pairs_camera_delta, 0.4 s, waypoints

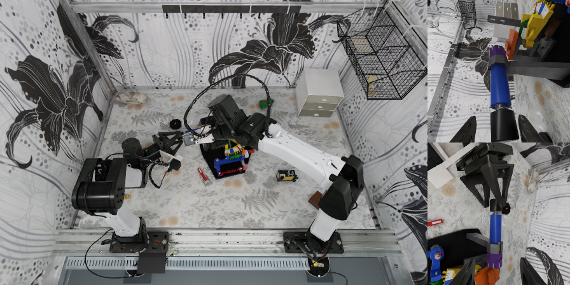R -35 -36 784, -57 0 82, -22 -96 -15, 49. L -134 -16 886, 79 -48 38, 2 64 76, 44. Camera 903, -1 -52 -86

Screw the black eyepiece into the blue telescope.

R: rotation rx=+0.0 ry=+0.0 rz=+0.0 grip=+1 | L: position x=-23 y=+3 z=+1 rotation rx=-0.5 ry=-2.5 rz=-3.7 grip=+1
